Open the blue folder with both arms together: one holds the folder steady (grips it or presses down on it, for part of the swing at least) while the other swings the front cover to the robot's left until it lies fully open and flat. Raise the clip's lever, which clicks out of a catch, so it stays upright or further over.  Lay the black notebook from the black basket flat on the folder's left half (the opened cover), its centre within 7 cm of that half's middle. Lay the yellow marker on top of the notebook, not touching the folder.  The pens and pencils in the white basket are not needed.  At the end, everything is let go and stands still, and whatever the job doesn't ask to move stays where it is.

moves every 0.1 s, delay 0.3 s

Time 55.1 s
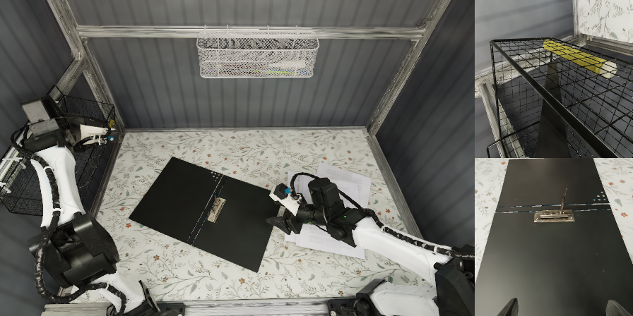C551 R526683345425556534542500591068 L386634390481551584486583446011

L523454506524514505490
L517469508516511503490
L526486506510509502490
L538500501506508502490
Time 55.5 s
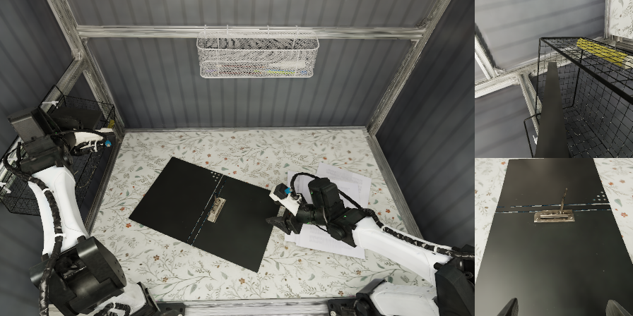C551 R526683345425556534542500591068 L390621386486529595479593469011

L549505497504508503490
L554500496505508505490
L551496496506506506490
L546498496505504507490
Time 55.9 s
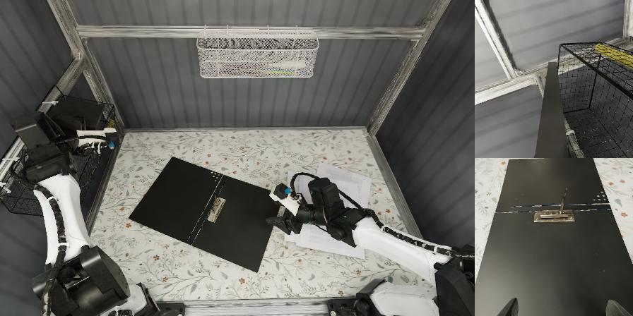C551 R526683345425556534542500591068 L398622384489525596476593473011

L544501497504504506490
L543505497504504506490
L542506497504504506490
L540512498503505504490
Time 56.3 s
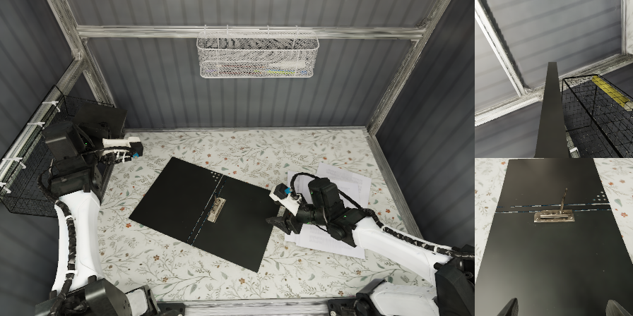C551 R526683345425556534542500591068 L413624381492522597470592476011

L537516500503506502490
L535521501503507500490
L529527503502508497490
L525530505502510493490
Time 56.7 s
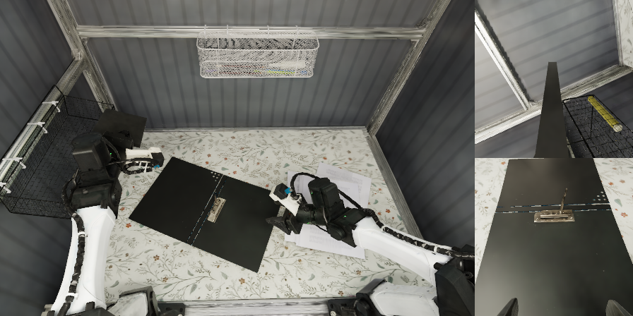C551 R526683345425556534542500591068 L426630377495523597465591477011

L521530506502511490490
L519518507503511491490
L520517507504513490490
L519519508504514489490
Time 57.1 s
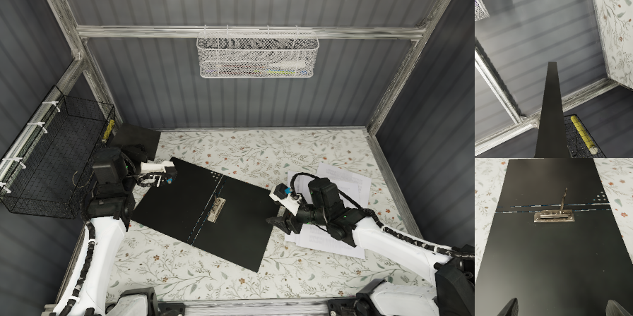C551 R526683345425556534542500591068 L432644376500527596467591474011

L520531508502515488490
L519527508501514490490
L521528508501514489490
L521527507502515488490
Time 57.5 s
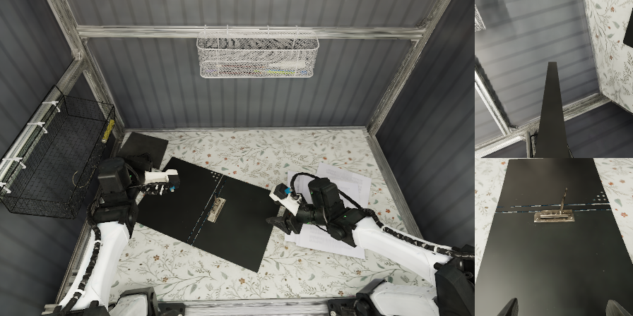C551 R526683345425556534542500591068 L434653376509527596474593476011

L522533507501516487490
L519526506501514489490
L520526505501514490490
L520525505502515490490
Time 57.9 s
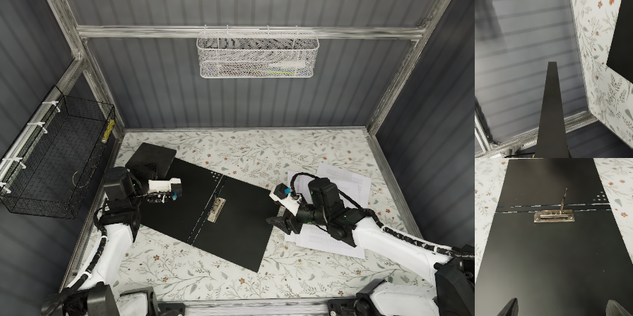C551 R526683345425556534542500591068 L436665376518529594481595474011

L520533505501515489490
L518527503500513491490
L518527501500512493490
L516525501502511494490
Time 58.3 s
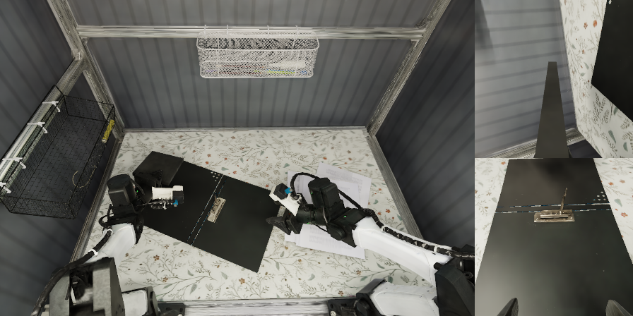C551 R526683345425556534542500591068 L438676377527530591487595472011

L515535501500511495490
L514544499497509496490
L513543499497508498490
L512533500499508499490
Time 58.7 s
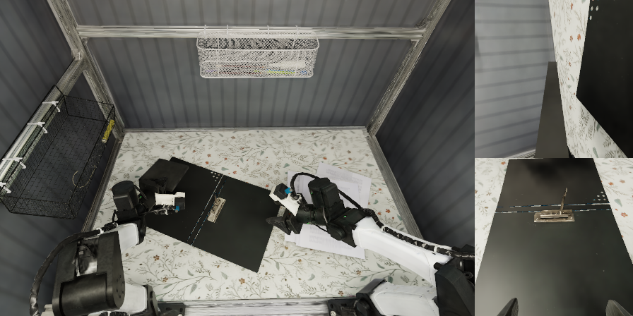C551 R526683345425556534542500591068 L440687377533532589490595470011

L512526500500508500490
L512523499501507500490
L510519496494506499522
L509519492486504498522
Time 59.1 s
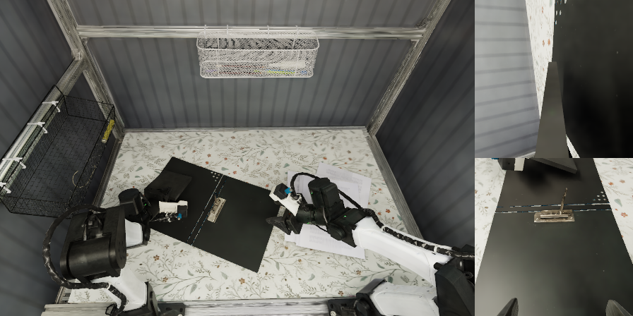C551 R526683345425556534542500591068 L440700377534537587490593464011

L505518488481502497526
L503519484478500496509
L502526478476500495507
L500531472474499494500
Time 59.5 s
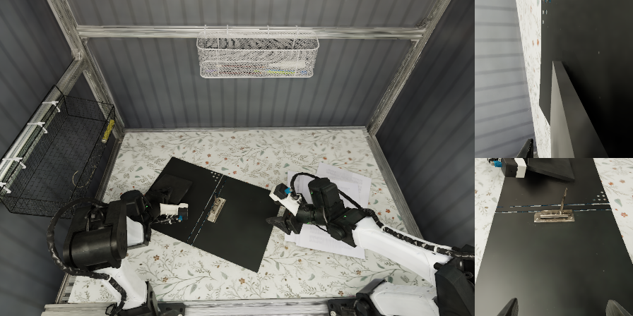C551 R526683345425556534542500591068 L440701377533541585489591460036

L500529469477500494500
L501522471481501494500
L504518474485503494500
L507517476488504495500
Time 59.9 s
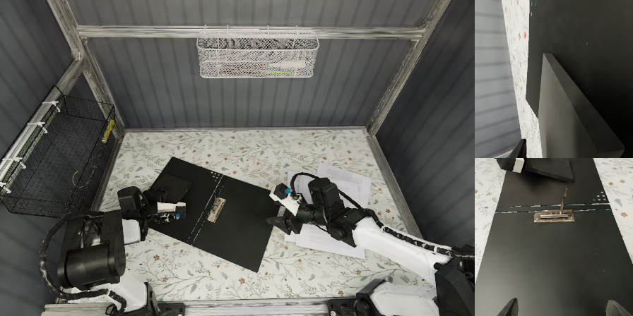C551 R526683345425556534542500591068 L436704373529553580493584447042

L509517478490505494500
L510516478491506494500
L511516478492506494500
L513514478492507494500
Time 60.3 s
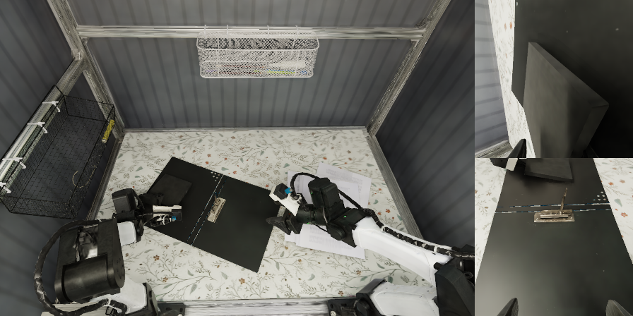C551 R526683345425556534542500591068 L433704369526557577494581442042

L514513479493507493500
L515515481492507493500
L517519481491507492500
L518520483491507492500
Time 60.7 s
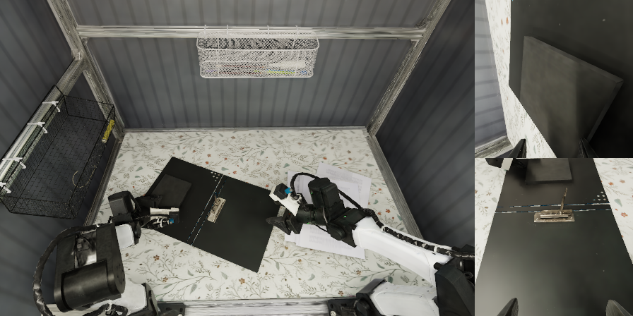C551 R526683345425556534542500591068 L431703367525557578493581442042

L518520483491507492500
L517519484491506492500
L517519484491506492500
L515517486492505493500
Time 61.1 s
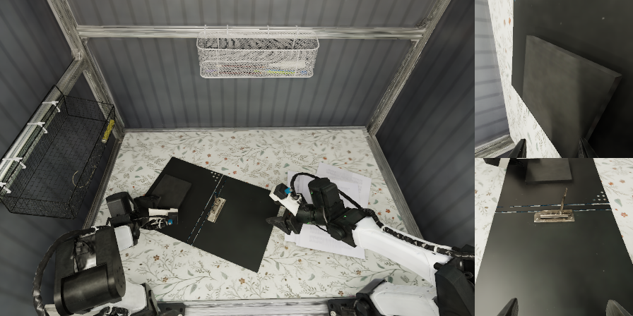C551 R526683345425556534542500591068 L431703366526557578493581442042

L512514489493504495500
L508510493495503496500
L505505497497502498500
L502502499
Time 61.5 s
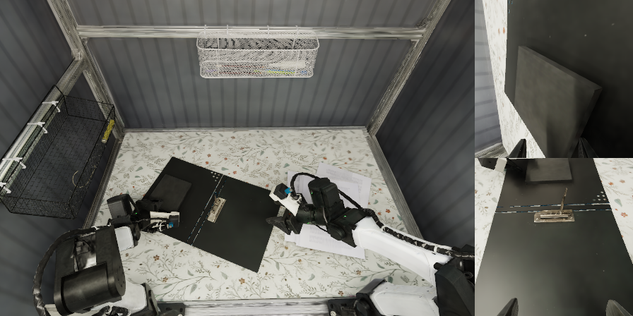C551 R526683345425556534542500591068 L434706363531560574495578438042

hold
L500498502
L499498503
L499498503
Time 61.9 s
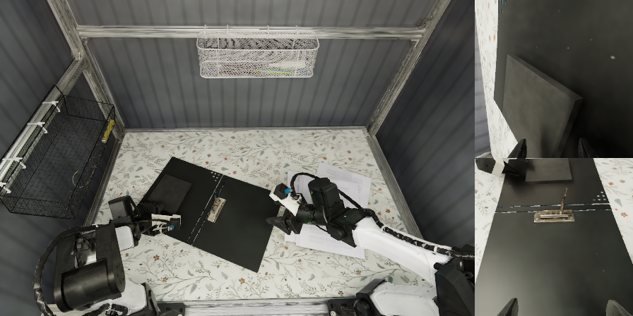C551 R526683345425556534542500591068 L435708362534562571496577436042

L498498503
L499498503
L499498503
L499498503
L498498502
L498499502
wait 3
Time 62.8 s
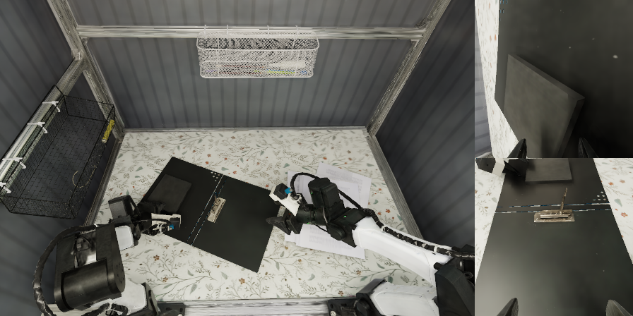C551 R526683345425556534542500591068 L435708362534561571496577436042

hold
L504492501502495494500
L510484501504491488500
L514476502505487483494
L517470502504485480494
L515465507502483478500
L513464510499482477500
L512464511497482475500
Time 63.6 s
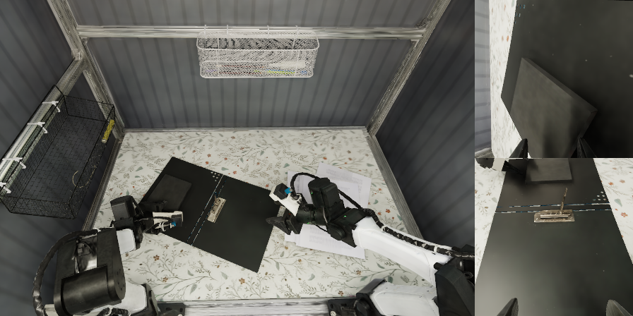C551 R526683345425556534542500591068 L439703363535555576510579439037

L511463513496482475500
L508459514495482475500
L505456513495482476500
L497450511494481476500
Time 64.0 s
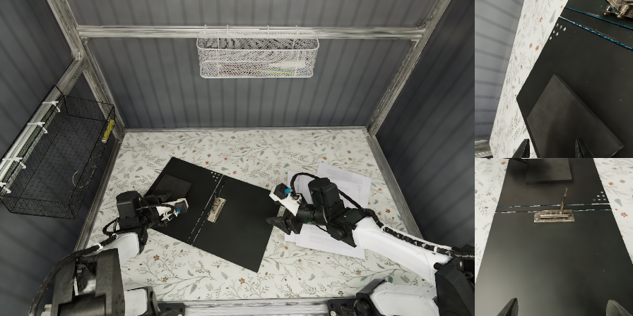C551 R526683345425556534542500591068 L445692366535547581534574442037

L491445509494480477500
L481441505494480480500
L473440501494481484500
L467443497493483487500
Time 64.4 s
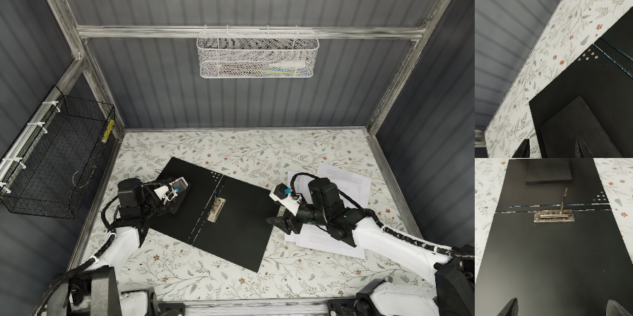C551 R526683345425556534542500591068 L446676372532542585558562447037

L461446494493483489500
L461449492493485491500
L464449491493486491500
L464449491493488491500
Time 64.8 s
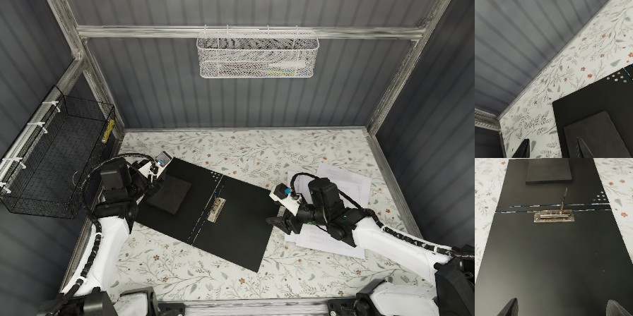C551 R526683345425556534542500591068 L437654375523539589573553458037

L464453493492489491500
L457464495489491490500
L453472497488493490500
L453488499486497491500
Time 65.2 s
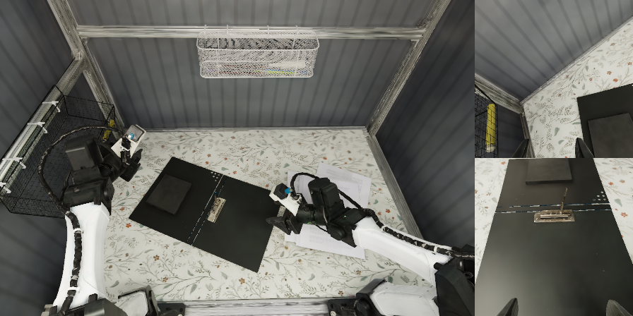C551 R526683345425556534542500591068 L423633374512540591582548468037

L460501499486501493500
L467508499486504494500
L472518502487506496500
L477522505488506497500
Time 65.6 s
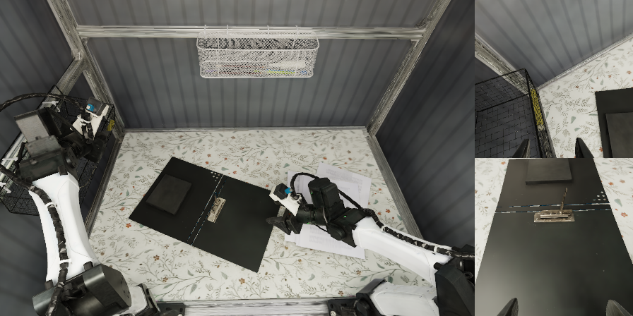C551 R526683345425556534542500591068 L405623377507547588588539472037

L483525505489506498500
L491518502492505499500
L494514500495504500500
L495511500497504500500
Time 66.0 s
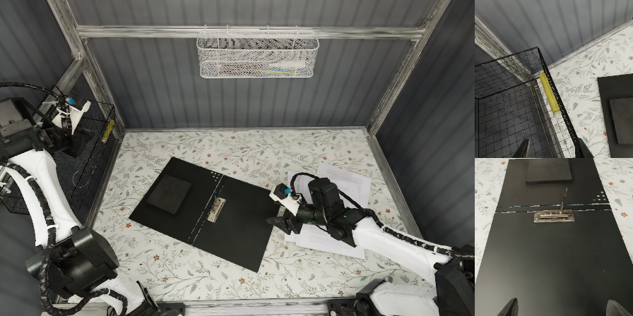C551 R526683345425556534542500591068 L395629381511558581588532465037

L494511502497503501500
L493511503497502500500
L495510502497502500500
L495507500
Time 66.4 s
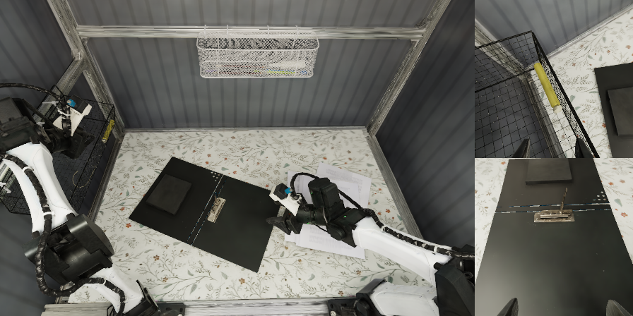C551 R526683345425556534542500591068 L393633383514562577587530460037

L495506500
L495507500498501501500
L494508501
L494507501
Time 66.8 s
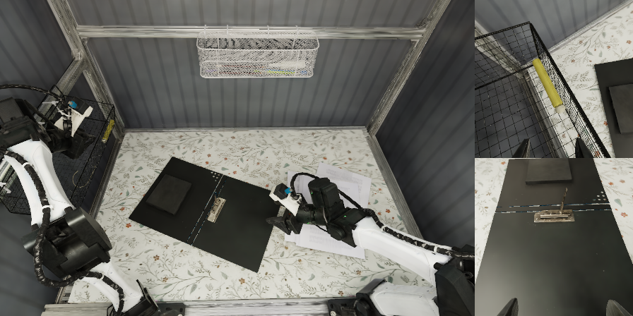C551 R526683345425556534542500591068 L392636384515564575586529458037

L496504499
L496501497
L497500497
L497500497
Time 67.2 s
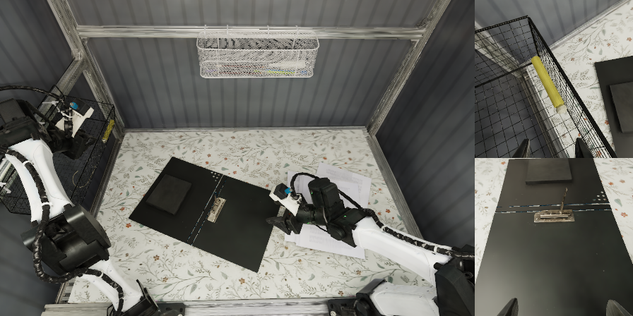C551 R526683345425556534542500591068 L391639385516565574586528457037

L497500497
L497500497
L498500498
hold
hold
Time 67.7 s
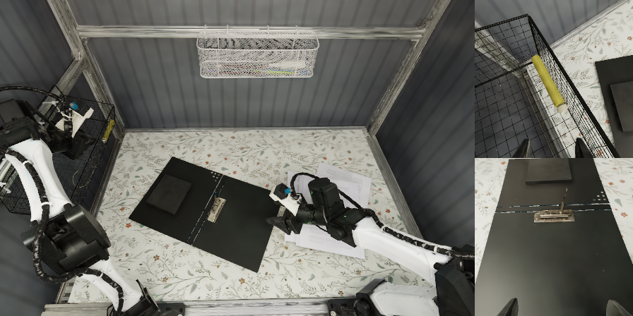C551 R526683345425556534542500591068 L390639385515565575586529457037

hold
L499509504496504501500
L499517508492507503500
L499519509492507502500
L503525507491508501500
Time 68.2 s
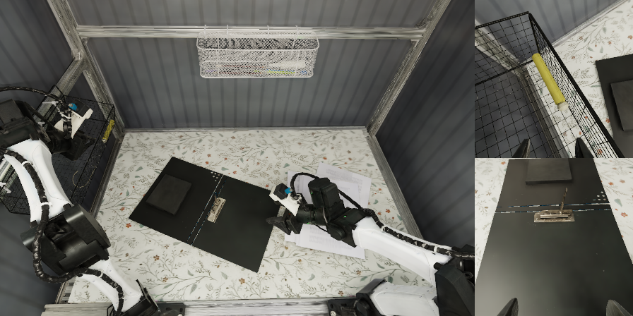C551 R526683345425556534542500591068 L390639384516565574585529457037

L506523505492508501500
L507517506494508501500
L509515506495508501500
L510514506496507500500
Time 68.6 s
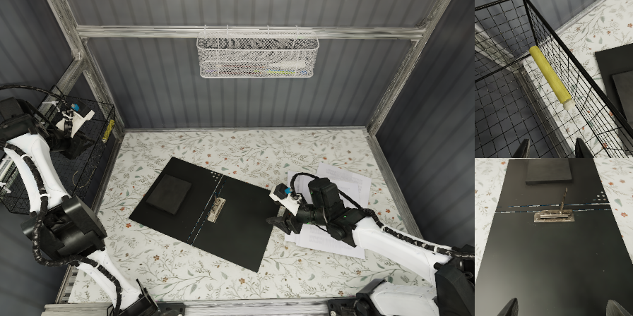C551 R526683345425556534542500591068 L387644387518571568582528450037

L510514505496507500500
L509511504497505499500
L509510505498504499500
L510509506498504499500
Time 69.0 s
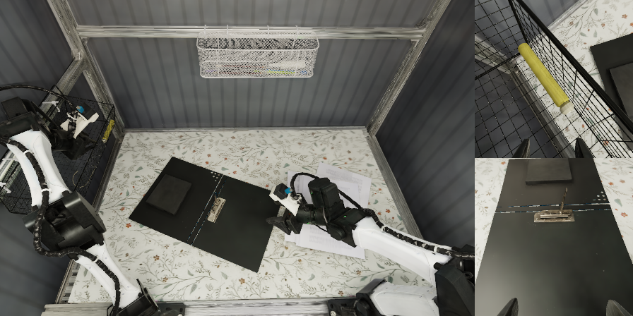C551 R526683345425556534542500591068 L388647389521573565578527444037

L511510507498504499500
L510511507498504499500
L508509505498503499500
L507507504
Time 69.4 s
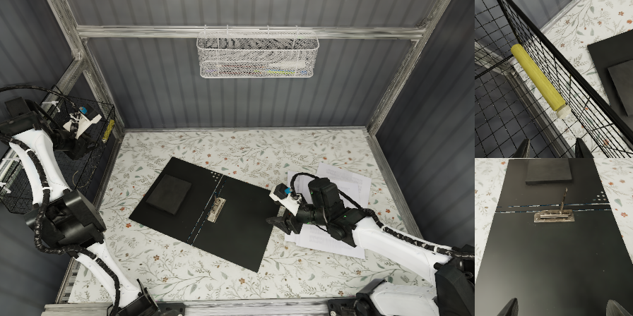C551 R526683345425556534542500591068 L389649390523574564576527441037

L506506503
L506506503
L506506503
L505506503
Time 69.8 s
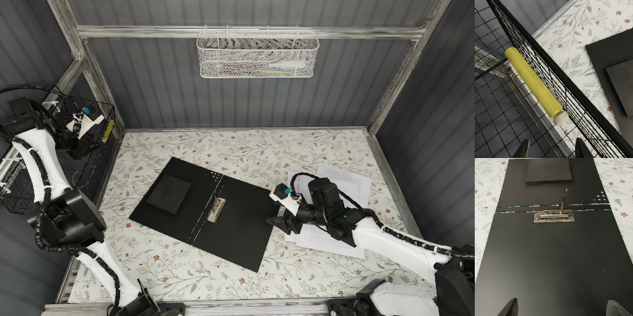C551 R526683345425556534542500591068 L390649390524574563576527440037

L503504502
L503503501
L504501500
L504500500
L504500500
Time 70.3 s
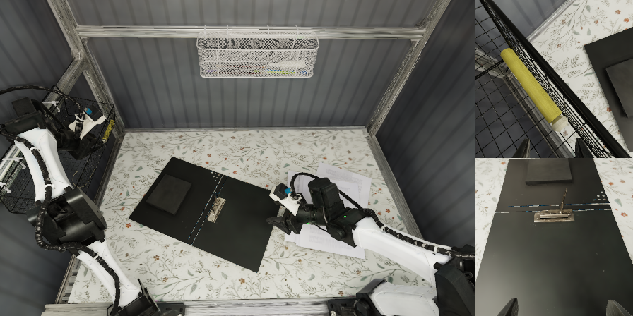C551 R526683345425556534542500591068 L390651391524575562575526440037

L504500500
L504500500
L503500500
L503500500
L503500500
L503500500
L503500500
L503500500
L503500500
L503500500
L503500500
L503500500
L502500500
L502500505
L502500510
L502500514
L501500515
L502501509500500497500
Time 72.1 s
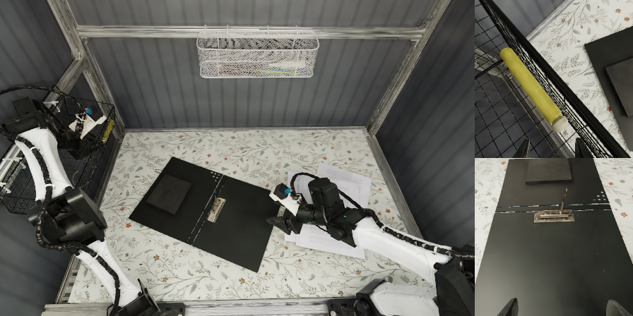C551 R526683345425556534542500591068 L391651392523575562575527439037

L501500506501499497500
L501500506502499498500
L501500506
L496498505503496498500
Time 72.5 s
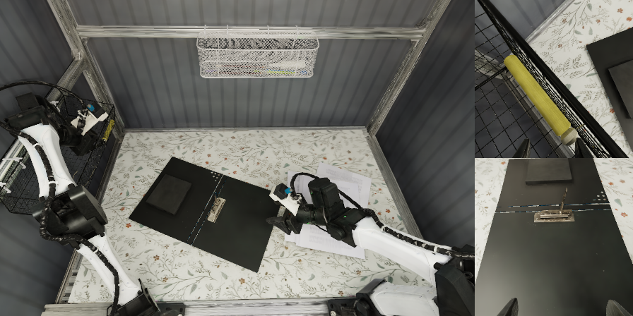C551 R526683345425556534542500591068 L391651394523576561575526439037

L492496504505492498500
L487494504506489499500
L481492504507487500500
L477491504507486501500
